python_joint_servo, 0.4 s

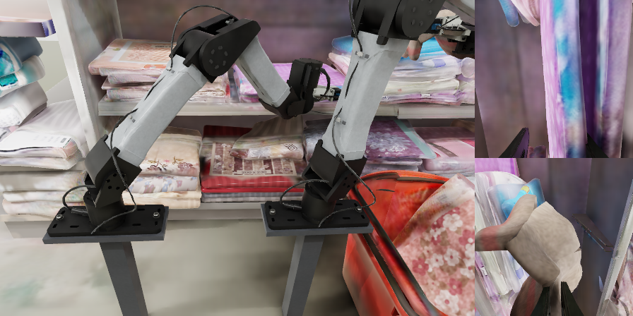R joints -72 96 79 -3 -71 -108, 284 -550 224, 99 0 -11, 11 -1 99, 12. L joints -58 138 90 42 -44 86, 430 -262 34, 97 -23 -8, -7 2 -100, 47. Camera -415 3 319, 84 -8 -54, -8 -100 3
right.servo_j([-1.248, 1.684, 1.382, -0.050, -1.235, -1.889])
right.gripper.move(0.012)
left.servo_j([-1.004, 2.412, 1.576, 0.727, -0.767, 1.497])
left.gripper.move(0.047)

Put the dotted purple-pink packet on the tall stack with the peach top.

right.gripper.move(0.000)
left.servo_j([-1.005, 2.414, 1.580, 0.724, -0.775, 1.494])
left.gripper.move(0.000)
